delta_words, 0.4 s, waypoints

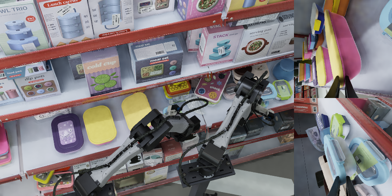R 516 1457 887, 60 48 64, -33 87 -35, 12. L 31 1478 770, -63 53 57, 59 80 -9, 11. Camera 1562, 0 85 52, 100 0 0

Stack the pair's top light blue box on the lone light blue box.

R right 0 close 12 L left 29 down 4 near 15 tipnear 3 cw 1 tipleft 10 close 11
